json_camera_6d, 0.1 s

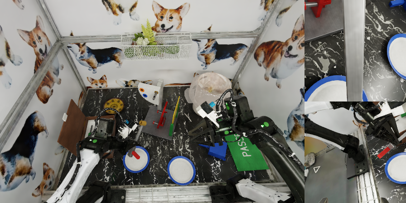R 152 130 586, -94 29 17, 6 -35 93, 47. L -86 200 764, 68 18 71, 63 34 -70, 10. Camera 894, -1 -63 -77
{"right": {"position": [0.152, 0.130, 0.586], "rotation": [-0.336, -0.889, -0.311, 0.063, -0.351, 0.934], "gripper": 0.047}, "left": {"position": [-0.086, 0.200, 0.764], "rotation": [0.368, -0.922, -0.117, 0.630, 0.340, -0.698], "gripper": 0.010}}

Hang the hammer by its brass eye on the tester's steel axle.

{"right": {"position": [0.152, 0.130, 0.586], "rotation": [-0.337, -0.888, -0.312, 0.064, -0.352, 0.934], "gripper": 0.048}, "left": {"position": [-0.043, 0.193, 0.745], "rotation": [0.318, -0.881, -0.351, 0.426, 0.463, -0.777], "gripper": 0.000}}
